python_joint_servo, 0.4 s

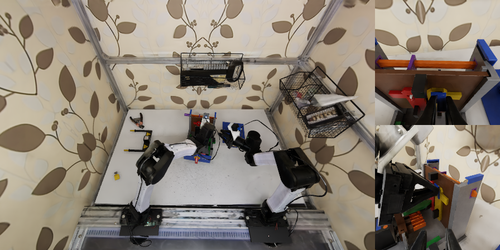R joints 12 101 37 56 -38 -5, 405 -116 163, 64 76 -10, 77 -64 0, 21. L joints -46 116 77 14 -33 -14, 464 -25 161, 92 -15 -36, -16 -99 1, 13. Camera -127 70 889, 63 1 -78, 1 -100 -1
right.servo_j([0.207, 1.760, 0.642, 0.976, -0.669, -0.093])
right.gripper.move(0.021)
left.servo_j([-0.796, 2.032, 1.349, 0.247, -0.580, -0.251])
left.gripper.move(0.013)

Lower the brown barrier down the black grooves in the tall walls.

left.servo_j([-0.794, 2.032, 1.347, 0.252, -0.577, -0.251])
left.gripper.move(0.006)
